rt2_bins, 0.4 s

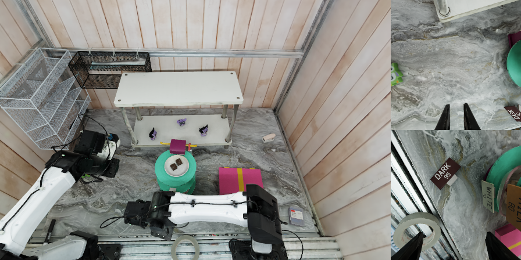R 94 21 128, 26 -1 -96, 91 -32 25, 77. L 268 236 187, 43 -11 -90, -26 -97 0, 15. Camera -118 -57 882, 63 -2 -78, -2 -100 1

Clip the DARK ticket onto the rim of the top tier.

0 130 149 111 97 144 172 41 128 128 128 128 128 128 214
